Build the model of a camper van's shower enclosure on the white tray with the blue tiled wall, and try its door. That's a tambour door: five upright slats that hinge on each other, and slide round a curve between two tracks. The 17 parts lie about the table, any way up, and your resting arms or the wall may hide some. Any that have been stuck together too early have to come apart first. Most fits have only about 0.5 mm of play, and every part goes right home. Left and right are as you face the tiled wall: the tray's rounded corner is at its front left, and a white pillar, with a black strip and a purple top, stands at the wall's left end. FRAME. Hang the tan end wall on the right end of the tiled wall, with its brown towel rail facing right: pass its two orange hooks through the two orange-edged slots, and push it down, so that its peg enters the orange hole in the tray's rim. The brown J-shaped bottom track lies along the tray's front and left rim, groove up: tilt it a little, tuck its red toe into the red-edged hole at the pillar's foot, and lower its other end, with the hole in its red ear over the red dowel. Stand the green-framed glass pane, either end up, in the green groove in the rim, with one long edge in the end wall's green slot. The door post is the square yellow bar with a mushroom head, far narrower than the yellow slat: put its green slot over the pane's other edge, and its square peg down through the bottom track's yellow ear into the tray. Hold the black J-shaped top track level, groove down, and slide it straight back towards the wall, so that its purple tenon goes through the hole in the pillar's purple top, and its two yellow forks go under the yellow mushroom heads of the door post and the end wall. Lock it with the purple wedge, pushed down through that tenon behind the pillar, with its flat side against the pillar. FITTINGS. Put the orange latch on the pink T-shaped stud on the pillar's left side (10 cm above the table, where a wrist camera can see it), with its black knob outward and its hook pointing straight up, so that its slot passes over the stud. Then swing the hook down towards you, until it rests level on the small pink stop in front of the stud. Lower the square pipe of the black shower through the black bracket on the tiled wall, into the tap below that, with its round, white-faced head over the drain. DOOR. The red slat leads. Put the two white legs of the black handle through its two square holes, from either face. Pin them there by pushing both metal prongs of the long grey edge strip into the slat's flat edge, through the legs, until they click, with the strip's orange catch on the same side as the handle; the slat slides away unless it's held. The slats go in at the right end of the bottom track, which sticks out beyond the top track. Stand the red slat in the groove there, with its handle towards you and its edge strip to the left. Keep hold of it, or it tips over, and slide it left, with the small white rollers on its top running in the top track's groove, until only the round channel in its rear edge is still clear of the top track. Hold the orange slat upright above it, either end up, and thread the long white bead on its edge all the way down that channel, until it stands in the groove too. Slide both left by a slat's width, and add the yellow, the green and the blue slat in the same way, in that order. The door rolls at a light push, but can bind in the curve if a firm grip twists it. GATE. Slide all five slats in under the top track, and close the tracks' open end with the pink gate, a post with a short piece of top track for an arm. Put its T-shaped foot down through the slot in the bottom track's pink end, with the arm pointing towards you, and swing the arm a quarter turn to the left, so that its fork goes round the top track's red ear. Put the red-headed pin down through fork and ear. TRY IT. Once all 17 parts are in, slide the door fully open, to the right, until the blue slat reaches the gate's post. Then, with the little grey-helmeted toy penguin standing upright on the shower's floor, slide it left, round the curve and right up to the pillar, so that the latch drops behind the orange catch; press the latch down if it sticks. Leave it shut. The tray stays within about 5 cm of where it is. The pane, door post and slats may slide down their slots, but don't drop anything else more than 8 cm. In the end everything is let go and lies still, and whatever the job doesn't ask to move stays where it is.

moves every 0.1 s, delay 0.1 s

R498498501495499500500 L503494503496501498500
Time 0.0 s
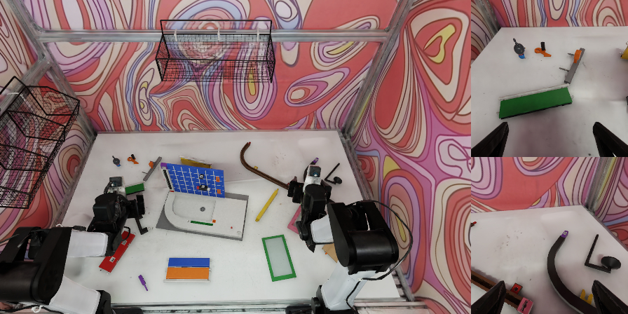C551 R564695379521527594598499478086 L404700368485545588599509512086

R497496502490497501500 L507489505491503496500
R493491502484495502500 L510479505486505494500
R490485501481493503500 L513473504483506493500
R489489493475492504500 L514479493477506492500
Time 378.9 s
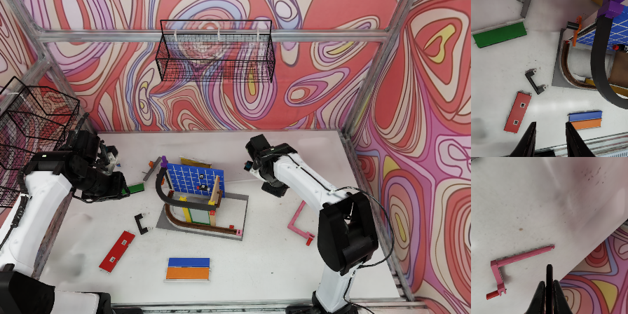C551 R536680366533586539539450577007 L417664347517594528598482498028

R484490459485476492494
R483488459486475493494
R484488460486475493494
R485489460486475493494
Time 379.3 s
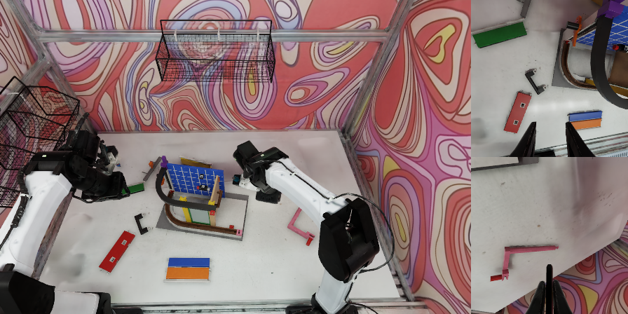C551 R528677358530587539516456588007 L417664347517594528598482498028

R486491461486475492494 L507499497501505497500
R486491462486475492494 L514499495503509495500
R487492464487475492494 L523498491505516492500
R489492466488476492494 L530494489507521490500
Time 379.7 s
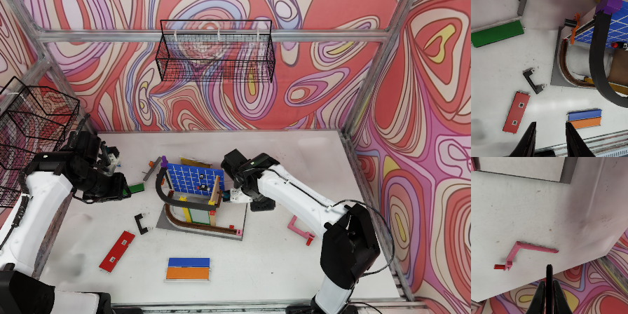C551 R521676350526589537491464593007 L419665346521594526598480494028

R489493468489476491494 L534489488510523488500
R490494469489476490494 L536487487512524486500
R490496469489476489494 L536487486512525486500
R491497470489476488494 L536487487513525485500
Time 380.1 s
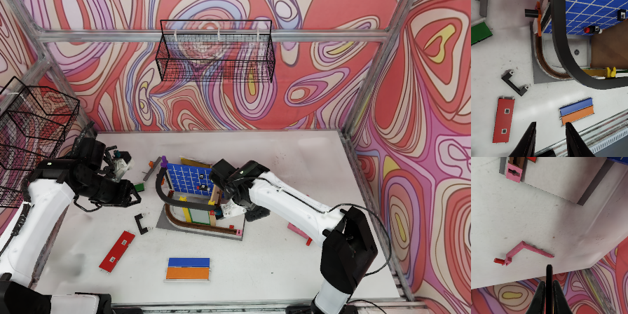C551 R514676343523590537464472589007 L429665342538589526590470470028

R490498471490476487494 L535486488514525485500
R490499472490476487494 L535486487514525485500
R489501472490476486494 L535485486514525485495
R490504473491476484494 L535484486515524484495
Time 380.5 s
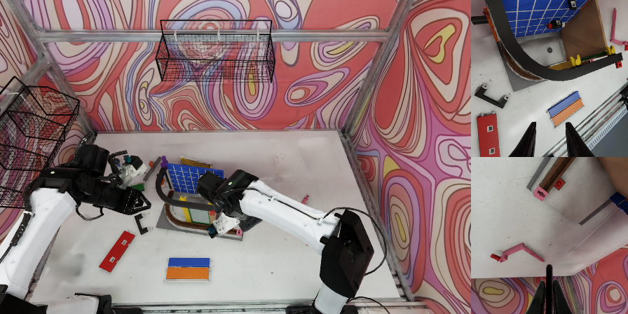C551 R508676337521590538445479580007 L437664339552582524579464451026

R489505473492475484494 L533484485516524484500
R489505473492475483494 L532483484516524483500
R489504473493475484494 L532482484517524483500
R489504474494476484494 L531481484517523483500
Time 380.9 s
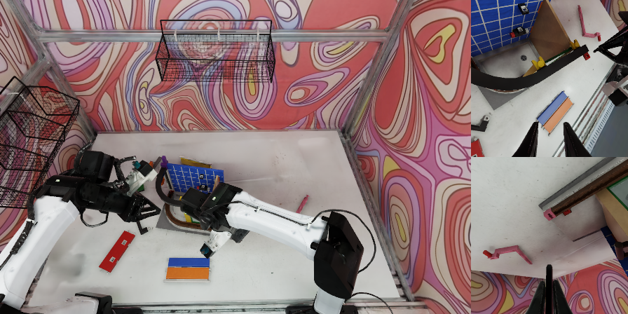C551 R500678330520590540425488565007 L446663334566572520562461432024

R490504474495476483494 L530481483517523482500
R489503474496476483494 L529481483517523482500
R489503474497475483494 L528481482517523481500
R489503474497475483494 L527481481518523481500
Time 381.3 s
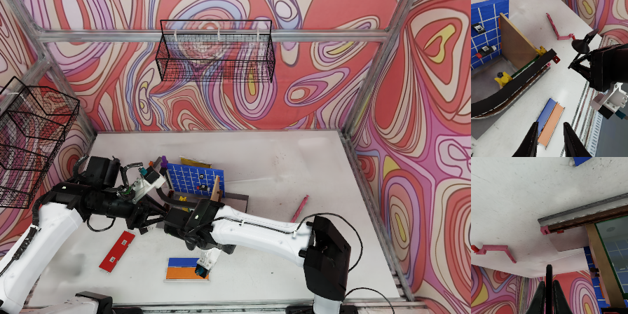C551 R491680321517588544409497542007 L454661329580559512540464416024

R489503474498475484494 L526481480518522481500
R488503475499475484494 L525480480519522480500
R489502476500477485494 L523481481518520481500
R491502479501479486494 L520483483517518483500
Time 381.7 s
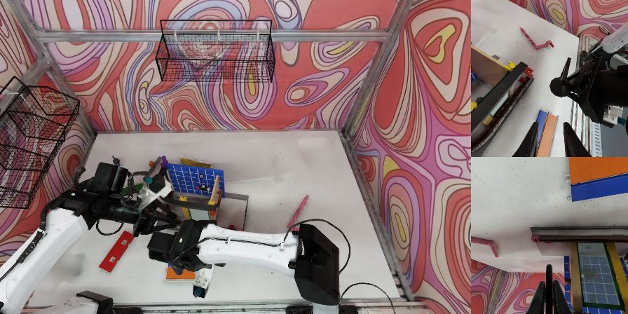C551 R485682314514587547402505521007 L460660325587548504521470407024

R494501483501483488494 L517484485515516485500
R500500490501488489494 L512485489512512487500
R505498495501493491494 L511488491511510489500
R509498498501496492494 L510492491510509490500
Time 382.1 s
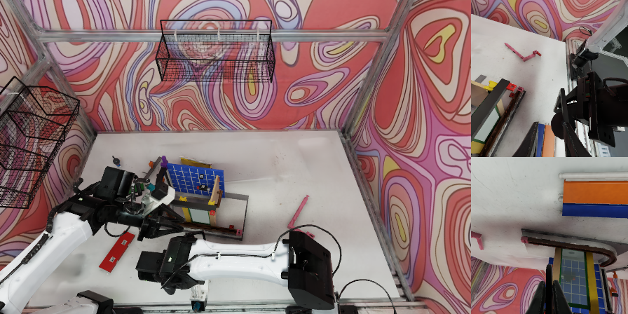C551 R480683310512586550401509508007 L464660322591541498508477403024

R510498498500497492494 L510493490509509491500
R510499498500497493494 L509493491509509491500
R510499498500497493494 L509492492509508492500
R510498498500498494494 L509494491508508492500
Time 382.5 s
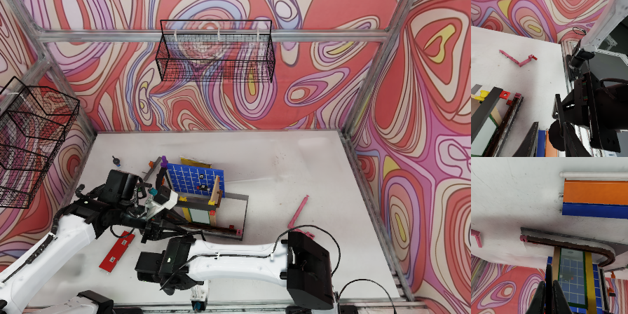C551 R481682310513585551401511506006 L467661321593537494500484401024

R509499498500499495494 L508496491507508493500
R507499499500500496494 L505496493506506494500
R504499500 L503496494504505496500
R502499501 L502496495503504496500
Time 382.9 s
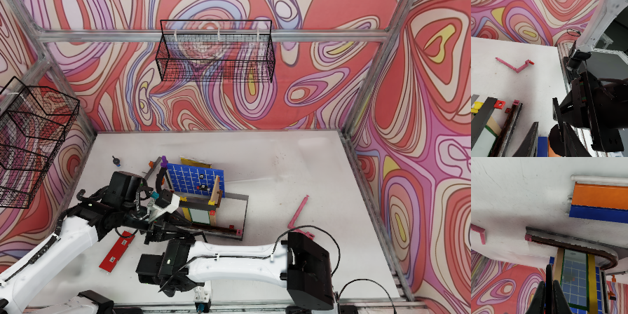C551 R483682309516585550401515505006 L468661320594534493497488401024

L501496495502503497500
L501496495501503497500
L501496495501503497500
L501497495501503497500
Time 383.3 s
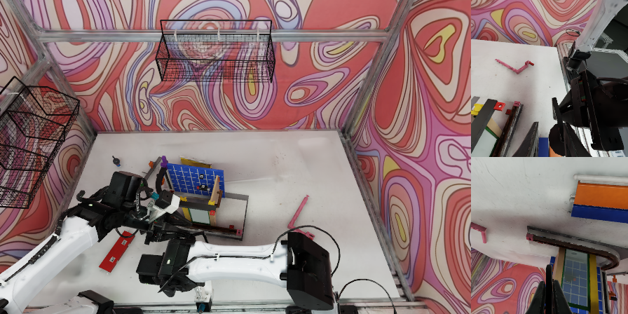C551 R483682310516585551401516505006 L469660320594534492495489401024

L500497496500502498500
L500497498
L500497499
hold
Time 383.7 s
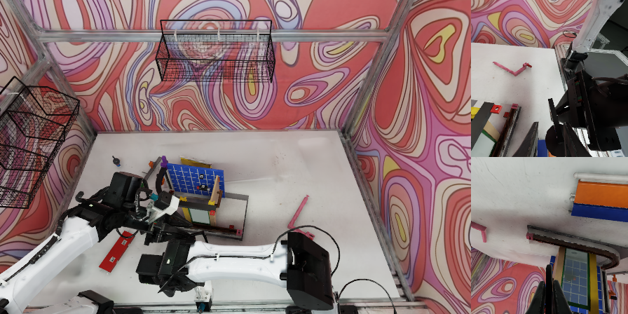C551 R483682310516584551401516505006 L469660319594532490493489401024

hold
hold
L506500499
L511502498501500499500
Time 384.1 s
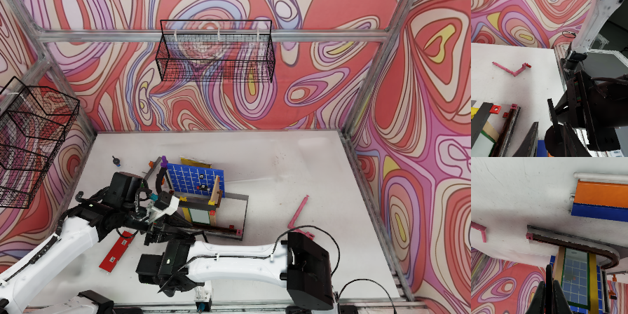C551 R483682310516584551401516505006 L469660318594532490493489401024

L514503499
L513504503502497500500
L511502507502496500500
L510502508503495501500
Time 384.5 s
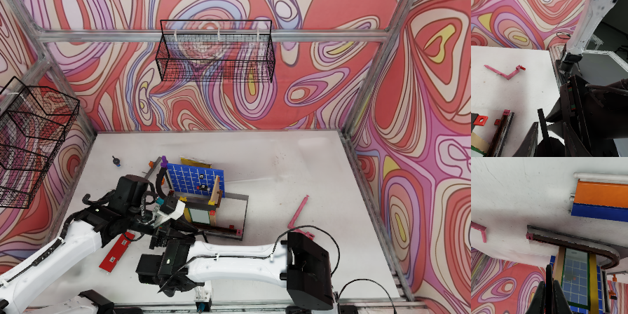C551 R483682310516584551401516506006 L473661316594530486489489401024

L509503508502495501500
L508504508502495501500
L508504507502496501500
L506503507502496501500
